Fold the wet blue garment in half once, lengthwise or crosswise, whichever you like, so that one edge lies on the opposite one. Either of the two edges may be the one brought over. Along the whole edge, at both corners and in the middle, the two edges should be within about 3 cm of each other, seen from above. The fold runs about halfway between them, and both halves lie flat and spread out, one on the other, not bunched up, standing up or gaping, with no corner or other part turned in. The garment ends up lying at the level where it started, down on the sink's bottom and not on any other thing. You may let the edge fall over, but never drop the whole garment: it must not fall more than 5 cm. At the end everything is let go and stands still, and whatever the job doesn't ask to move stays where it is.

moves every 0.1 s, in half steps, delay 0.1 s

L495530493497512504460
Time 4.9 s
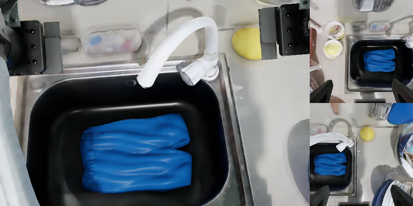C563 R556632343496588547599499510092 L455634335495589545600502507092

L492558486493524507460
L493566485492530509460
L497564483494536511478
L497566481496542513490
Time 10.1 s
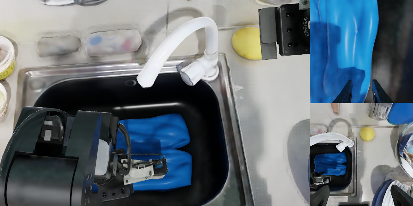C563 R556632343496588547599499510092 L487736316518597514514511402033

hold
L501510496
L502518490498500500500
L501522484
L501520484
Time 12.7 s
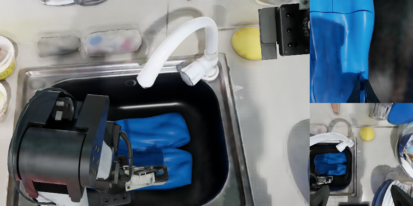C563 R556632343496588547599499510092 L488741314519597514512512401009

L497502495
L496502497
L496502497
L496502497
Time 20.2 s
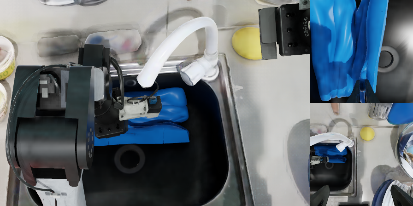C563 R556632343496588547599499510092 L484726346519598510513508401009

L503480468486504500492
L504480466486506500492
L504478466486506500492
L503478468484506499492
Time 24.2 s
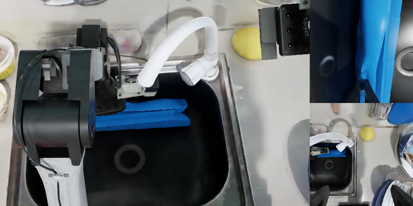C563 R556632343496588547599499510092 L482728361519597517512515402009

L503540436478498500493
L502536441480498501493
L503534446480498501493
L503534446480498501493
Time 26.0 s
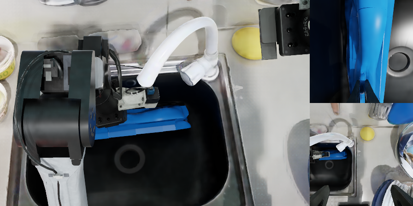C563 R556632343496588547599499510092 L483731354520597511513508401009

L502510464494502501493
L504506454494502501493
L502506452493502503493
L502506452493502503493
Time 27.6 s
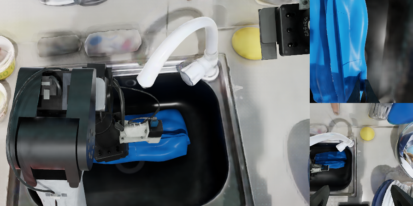C563 R556632343496588547599499510092 L485730329520597489511487402009

L497446579526502500493
L496446583529502499493
L496452584529500499493
L496456583529500499493
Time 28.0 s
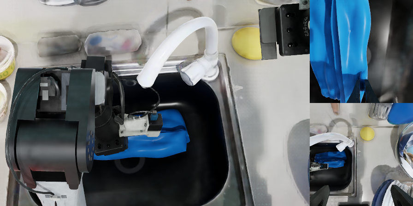C563 R556632343496588547599499510092 L484727332519598492512490401009

L498462583529500497493
L498470581527500497493
L498478581527500497493
L499484579525500496493
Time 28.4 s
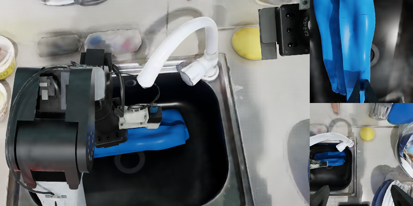C563 R556633343496588547599499510092 L484726338517598497512495401009

L498490573523500496493
L497492575523500496493
L497492575525500496493
L497494577527500497493
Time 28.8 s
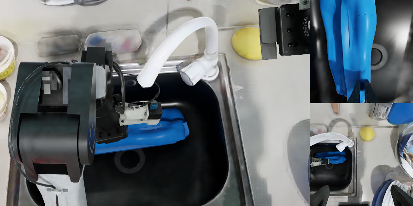C563 R556633343496588547599499510092 L484729341517598500512498401009

L497492577527498497493
L496492570525498498493
L495490566525498498493
L496484560523498498493
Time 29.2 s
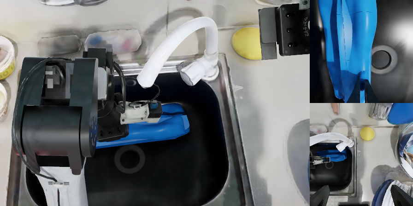C563 R556633343496588547599499510092 L484732345517598505512503401009

L494486558521498497493
L495492554519498497493
L495496554521498497493
L495494554520496499493
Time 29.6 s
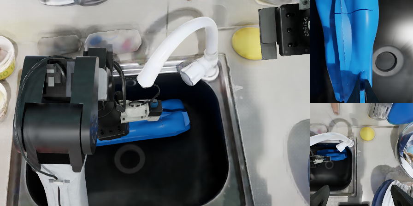C563 R556633343496588547599499510092 L484733347518598508512506401009

L492490545518496499493
L494488537514496498493
L492488535512498500493
L492486535512498500493
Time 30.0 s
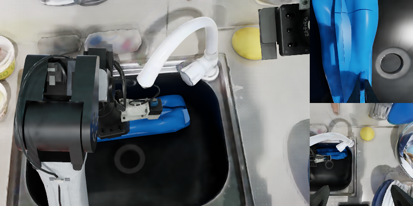C563 R556633343496588547599499510092 L484734349518598511512509401009

L494486537512498500493
L494486535512498500493
L492488533510498500493
L493488529508498499493
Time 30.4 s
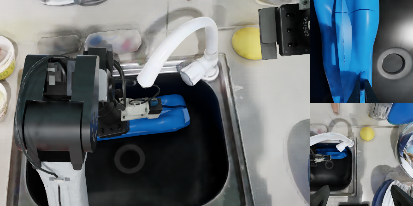C563 R556633343496588547599499510092 L484734350518598512513510401009

L496488526508498499493
L496490524508498499493
L497492518
L498492514
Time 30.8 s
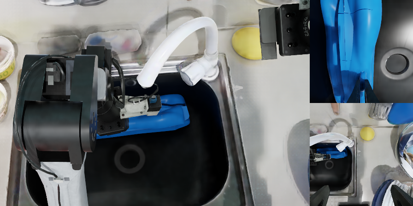C563 R556633343496588547599499510092 L483733351518597514513512402009

L498492514
L498492514
L497492504502500500493
L499492494500500500493
L502490476496502501493
L503490458492502501493
L504488440488504500493
L507488424484504499493
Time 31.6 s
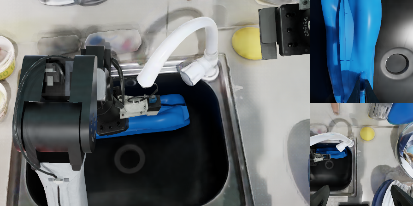C563 R556633343496588547599499510092 L483733350519597514513512402009

L508488420482506499493
L510488419482506499493
L513492413480508499493
L513494411478508496493
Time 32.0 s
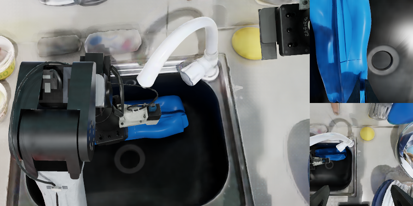C563 R556633343496588547599499510092 L483732343519598508513506401009

L514492409478508496493
L516490409478510496493
L517482414481510495493
L520472420481510495493
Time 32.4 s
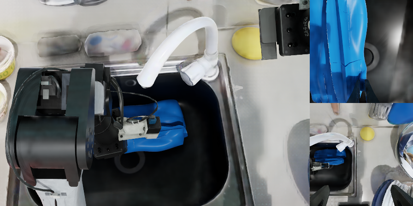C563 R556633343496588547599499510092 L483732333518598499513496401009

L518474440487510494493
L517464462487512494493
L515454472483512493493
L514446498483512491493
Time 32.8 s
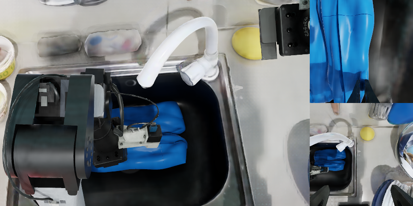C563 R556633343496588547599499510092 L484729325519598489512486402009

L512446526490512490493
L512462524495512491493
L514484502495512491493
L515494484493510491493
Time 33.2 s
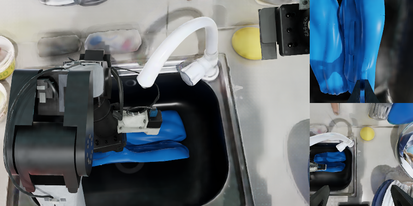C563 R556633343496588547599499510092 L484722330518597484510482402008

L515494482495510491493
L515492482495508491493
L515492482495508491493
L513492486497508491493
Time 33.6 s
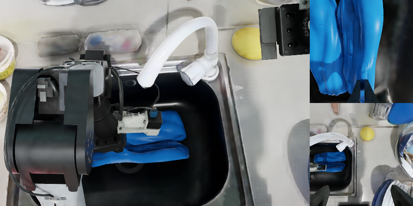C563 R556633343496588547599499510092 L484722329519597483509481402008

L512494492499506494493
L511494494499502494493
L507496495
L505496497
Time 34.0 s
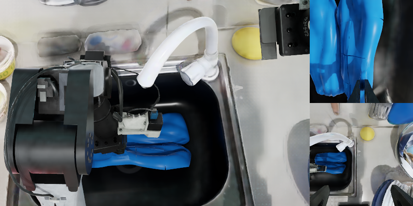C563 R556633343496588547599499510092 L485722328521596482506480402008

L503498496
hold
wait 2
L499500492
L500500486
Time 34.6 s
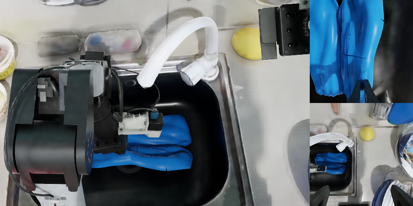C563 R556633343496588547599499510092 L485722328522596481506480402008

L502502476502500500493
L503502470504500501493
L503502468506498503493
L504500466506498503493
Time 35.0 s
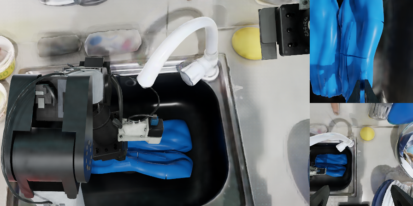C563 R556633343496588547599499510092 L486722324522596481506480402008

L504498466506498503493
L502498466506496503493
L501496468504496503493
L503494470
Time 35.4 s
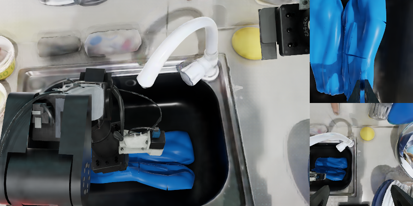C563 R556633343496588547599499510092 L486721318522596484506483402008

L503492472496498501493
L502490474489500502493
L500496488476504500493
L498500510466506498493
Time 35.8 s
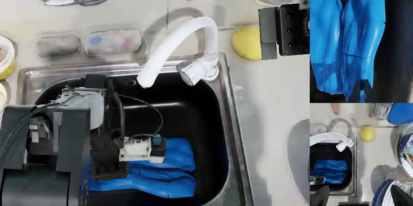C563 R556633343496588547599499510092 L487719313522596480505479402008

L497510538470508499493
L496516544476508498493
L495520542484506497493
L493524539488506498493
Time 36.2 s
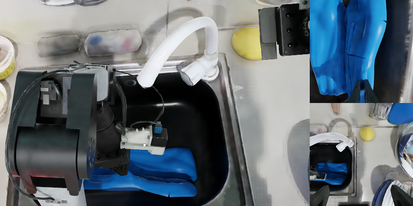C563 R556633343496588547599499510092 L487719315522590463501461408008

L492528535492504499493
L492530535
L490532533
L491534531
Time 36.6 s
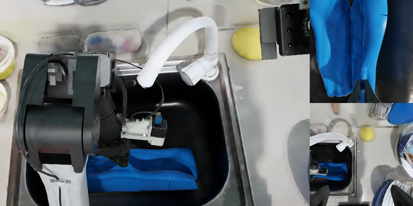C563 R556633343496588547599499510092 L487721321522588459499458409008

L488534532
L488534532
L488532534
L488532534
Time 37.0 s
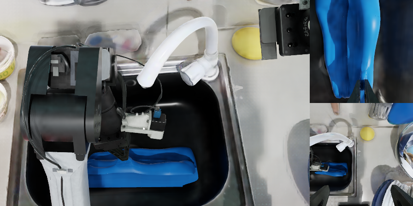C563 R556633343496588547599499510092 L487725325523588458498458409008

L486528536
L486528536
L484528534499498504493
L482530533
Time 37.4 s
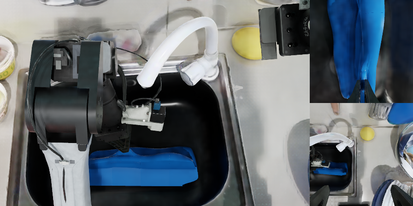C563 R556633343496588547599499510092 L487727331524588459498458409008

L482530533503498507493
L480530533503498507493
L480530533507498507493
L479530541511498508493
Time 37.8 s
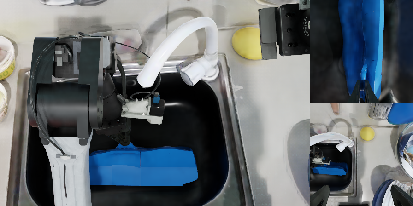C563 R556633343496588547599499510092 L487728335525589461499460408008

L480526533509498508493
L480526535508496510493
L478526535510496510493
L477528537510496510493
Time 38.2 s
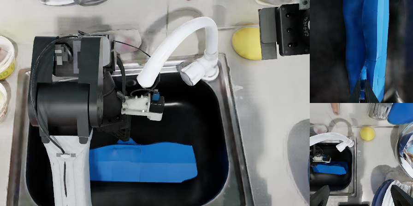C563 R556633343496588547599499510092 L487729339525590465499464407008

L479524529507496509493
L477524528507494509493
L476526530508494510493
L478526533510494510493
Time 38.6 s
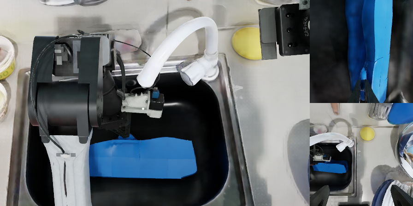C563 R556633343496588547599499510092 L487730341525591468499468405008

L478526531508492510493
L478524523506494511493
L479522517502494511493
L480520513500494510494
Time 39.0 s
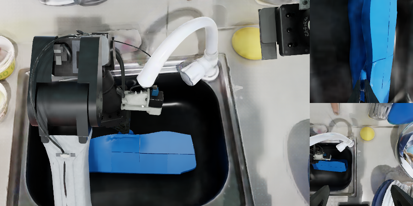C563 R556633343496588547599499510092 L487731344525593472500472404008

L480520513500494510494
L480520513500494510494
L480520513500494510494
L480518513501496508494
L482512509501498508494
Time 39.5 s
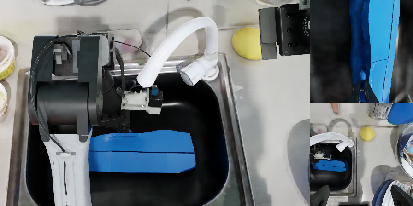C563 R556633343496588547599499510092 L486732345524593473502471404008

L487506504501500506494
L494504501
hold
hold
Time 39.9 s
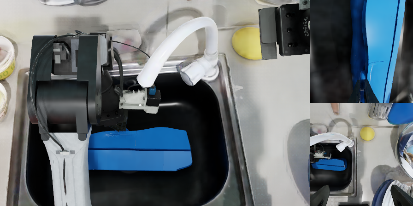C563 R556633343496588547599499510092 L484733346522594473504472404008

hold
hold
L499486506508500499516
L500474512514498500516
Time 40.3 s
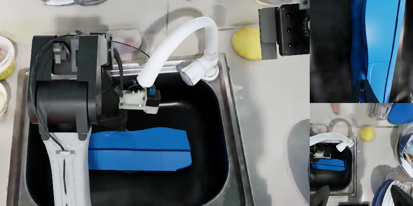C563 R556633343496588547599499510092 L484734346521594474504472404009

L497438508523494498512
L498400498529492495500
L490376488532490491500
L486376477528490489500
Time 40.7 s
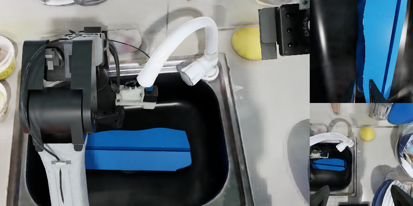C563 R556633343496588547599499510092 L482726348520597486506485401022

L476390463521492485500
L469402454515494482500
L462410449512498480500
L456414450512502480500
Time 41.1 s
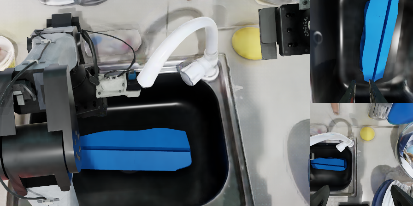C563 R556633343496588547599499510092 L474708346523597501514498401022

L454418451510504479500
L453418457512506480500
L475438481515508484500
L498456502518510489500
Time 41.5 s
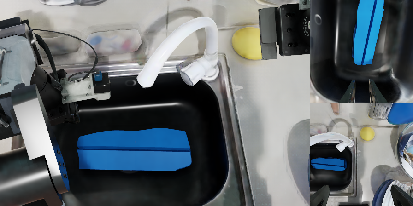C563 R556633343496588547599499510092 L462697338530595502518496402022

L518472503514510490500
L522476500510508492500
L520476499508506491500
L520476499508504491500
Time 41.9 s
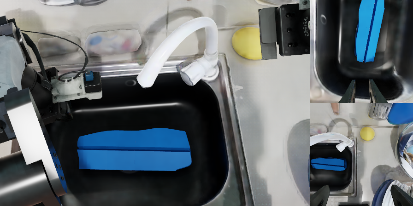C563 R556633343496588547599499510092 L461695338531595504516499401022

L516480501507504493500
L512488502505502497500
L508496499
L504500499
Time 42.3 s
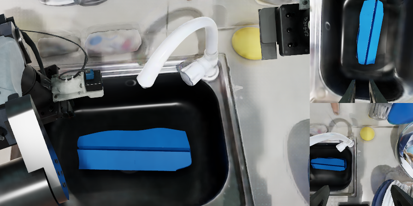C563 R556633343496588547599499510092 L462692339534594507514503401022

L504502499
L502502498
hold
hold
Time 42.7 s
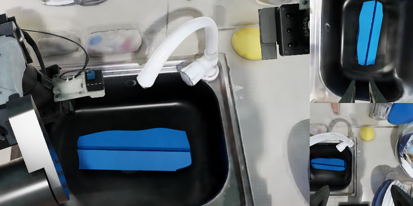C563 R556633343496588547599499510092 L463692339534594507514503401022

hold
hold
hold
hold
